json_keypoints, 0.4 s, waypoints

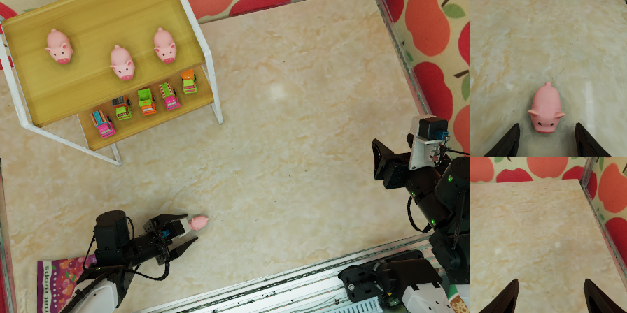R 280 -346 182, 81 -13 -57, -15 -99 1, 70. L 231 121 15, 12 -82 -56, -98 -17 5, 58. Camera 235 -2 769, 18 -5 -98, -27 -96 0
{"right": {"points": [182.6, -330.4, 250.9, 286.4, -301.3, 181.6, 273.0, -390.2, 182.5]}, "left": {"points": [216.8, 220.0, 82.3, 192.6, 114.6, 17.3, 269.0, 128.1, 13.5]}}

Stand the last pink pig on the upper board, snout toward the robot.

{"right": {"points": [182.6, -330.5, 250.8, 286.4, -301.6, 181.5, 273.1, -390.2, 182.5]}, "left": {"points": [222.3, 200.4, 80.2, 203.1, 92.4, 19.6, 274.4, 103.7, 19.7]}}
